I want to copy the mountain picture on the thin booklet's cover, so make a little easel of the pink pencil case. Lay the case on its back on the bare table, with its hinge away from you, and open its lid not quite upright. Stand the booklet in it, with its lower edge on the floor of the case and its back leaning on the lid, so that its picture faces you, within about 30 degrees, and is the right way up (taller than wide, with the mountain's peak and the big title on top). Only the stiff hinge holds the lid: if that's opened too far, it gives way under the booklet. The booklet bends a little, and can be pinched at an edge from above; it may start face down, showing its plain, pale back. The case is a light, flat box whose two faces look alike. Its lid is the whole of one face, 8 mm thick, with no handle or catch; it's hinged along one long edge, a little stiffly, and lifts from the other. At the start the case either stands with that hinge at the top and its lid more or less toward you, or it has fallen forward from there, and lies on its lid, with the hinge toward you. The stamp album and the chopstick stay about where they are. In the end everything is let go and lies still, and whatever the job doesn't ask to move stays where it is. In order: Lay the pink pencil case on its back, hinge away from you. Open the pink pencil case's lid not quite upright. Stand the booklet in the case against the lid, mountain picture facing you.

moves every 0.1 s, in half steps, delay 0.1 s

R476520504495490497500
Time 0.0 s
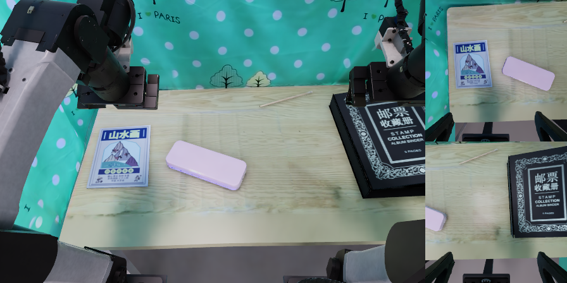C552 R571604351501590543600501497093 L458605353499590544600502499093

R454538505493478495500
R440548507491472493500
R439544512495470493500
R440538516498470490500
R442538517500470490500
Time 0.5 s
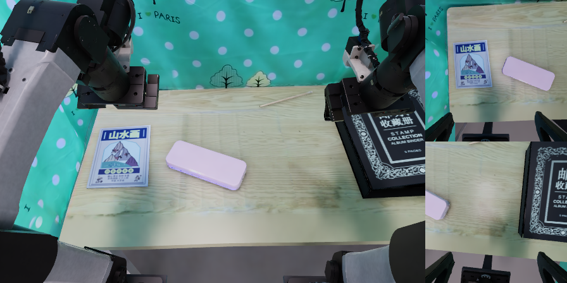C552 R561613350497594533599499512093 L458605353499590544600502499093

R440540520498468490500
R439544522498468490500
R441544522496470490500
R439550522494468491500
R437552522494468491500
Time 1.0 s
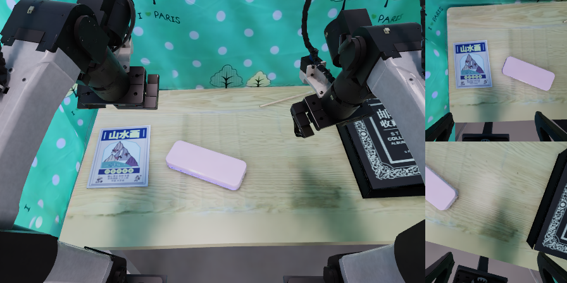C552 R548623352495596527594496533093 L458605353499590544600502499093

R439550522495468493500
R436552520495468493500
R434552520495468493500
R436552518495468493500
R434554517493466493500
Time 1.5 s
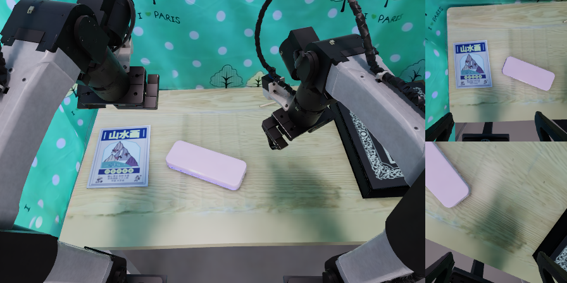C552 R536634354495598519585494552093 L458605353499590544600502499093

R434556517493466493500
R436552516493466493500
R433554515493466493500
R431552515493464493500
R432546517495466495500
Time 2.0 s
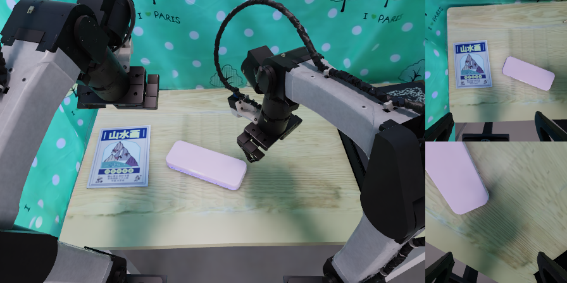C552 R523646355497600509572495569093 L458605353499590544600502499093

R428544521495466495500
R429542523495466497500
R432540521495466497500
R452526514498474498500
R459520510498478498500
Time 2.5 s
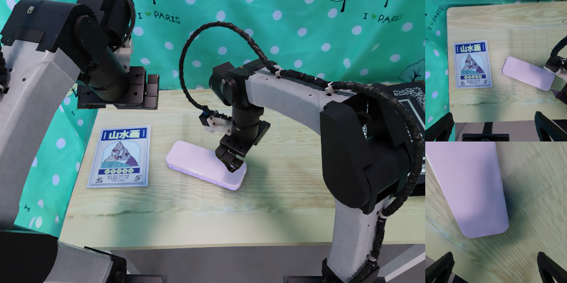C552 R511657357501600502557498582093 L458605353499590544600502499093

R461514510498480498500
R461516510496482499500
R464520506496482499500
R472518502496486499500
R476512502496488499500
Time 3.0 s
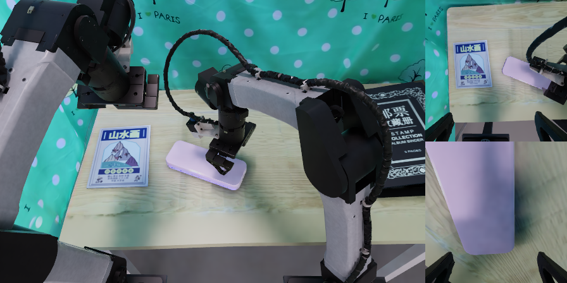C552 R505661358502600500547499588093 L458605353499590544600502499093

R474510504496488501500
R476508502496488499500
R478510499496488499500
R479510497496488499500
R485506496496492499500
